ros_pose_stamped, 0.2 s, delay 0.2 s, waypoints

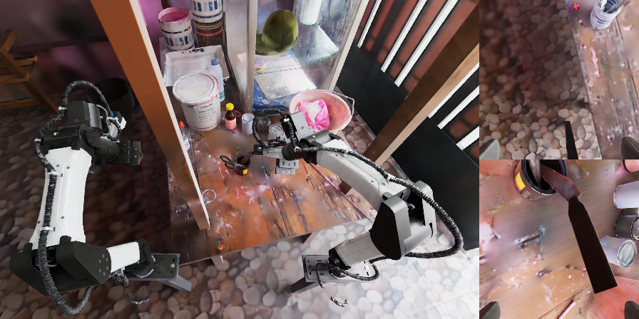R 337 -130 158, 46 25 -85, 88 -4 46, 93. L 275 358 241, 47 2 -88, 1 -100 -2, 93. Camera -129 -5 826, 56 1 -83, 1 -100 -1
right_pose: {position: {x: 0.3375, y: -0.1299, z: 0.1580}, orientation: {x: 0.674, y: 0.687, z: 0.259, w: 0.080}}
right_gripper: {position: 0.0929}
left_pose: {position: {x: 0.2754, y: 0.3581, z: 0.2412}, orientation: {x: -0.971, y: -0.002, z: -0.240, w: 0.012}}
left_gripper: {position: 0.0928}

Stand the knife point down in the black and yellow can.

right_pose: {position: {x: 0.3315, y: -0.1519, z: 0.1842}, orientation: {x: 0.759, y: 0.587, z: 0.273, w: 0.068}}
right_gripper: {position: 0.0936}
left_pose: {position: {x: 0.2757, y: 0.3579, z: 0.2412}, orientation: {x: -0.971, y: -0.001, z: -0.240, w: 0.009}}
left_gripper: {position: 0.0940}
